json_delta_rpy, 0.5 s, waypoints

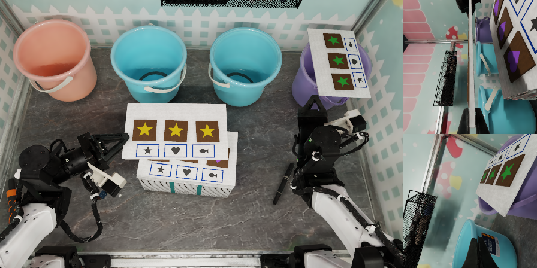R 401 -331 225, 97 -25 -6, -15 -37 -92, 0. L 287 155 220, 50 -87 1, 1 0 -100, 3. Camera 3 -1 873, 42 -4 -91, -1 -100 5

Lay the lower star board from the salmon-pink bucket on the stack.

{"right": {"position": {"x": -1.3, "y": -59.3, "z": 4.9}, "rotation": {"roll": 14.3, "pitch": -6.3, "yaw": -1.3}}, "left": {"position": {"x": -18.7, "y": -12.2, "z": -3.1}, "rotation": {"roll": 0.5, "pitch": 0.6, "yaw": -5.7}, "grip": 0.00}}
